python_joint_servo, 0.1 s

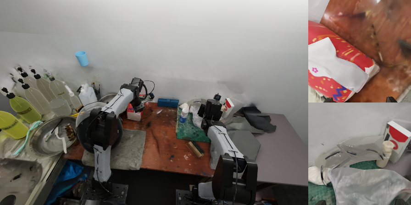R joints -4 82 56 -3 17 10, 428 -310 219, 81 -35 -47, -40 -92 -1, 72. L joints -12 116 104 -57 0 47, 465 127 149, 36 -8 -93, -82 -51 -27, 57. Camera -119 0 837, 68 3 -73, 8 -100 3
right.servo_j([-0.063, 1.424, 0.971, -0.054, 0.298, 0.171])
right.gripper.move(0.072)
left.servo_j([-0.217, 2.018, 1.821, -0.993, -0.003, 0.828])
left.gripper.move(0.057)

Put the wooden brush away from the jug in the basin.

right.servo_j([-0.187, 1.535, 1.185, -0.225, 0.142, 0.085])
left.servo_j([-0.287, 1.977, 1.754, -1.000, 0.106, 0.938])
left.gripper.move(0.063)
